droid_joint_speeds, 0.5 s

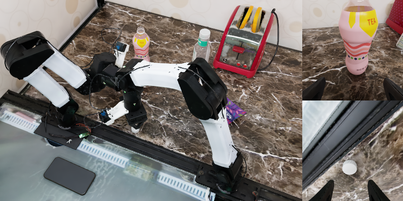R joints 79 114 88 -64 1 -57, 77 64 56, 0 0 -100, 70 71 0, 53. L joints -34 72 8 44 -25 -7, 297 192 94, 94 -12 -31, -13 -99 -3, 93. Camera -448 -230 929, 57 25 -79, 39 -92 0

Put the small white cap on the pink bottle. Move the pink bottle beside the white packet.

[0.00, 0.03, -0.11, 0.14, 0.00, 0.00, 0.45, 0.15, 0.88, 0.23, 0.76, 0.14, 0.09, 0.00]
